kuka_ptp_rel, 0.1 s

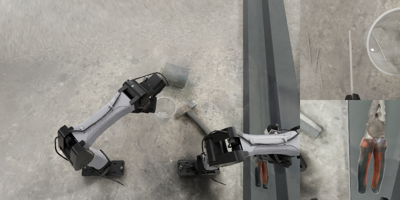R joints -88 78 76 -85 2 -72, 10 -456 193, -2 -5 -100, -26 -96 5, 64. L joints -47 85 87 -76 -8 -37, 229 26 226, 29 -8 -95, -16 -99 3, 2. Camera -123 17 952, 47 -1 -88, -1 -100 1

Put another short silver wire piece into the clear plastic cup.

R: GRIP(64.1)
L: PTP_REL {A1 -0.95, A2 3.57, A3 4.03, A4 -0.82, A5 0.41, A6 -0.30}
L: GRIP(0.4)
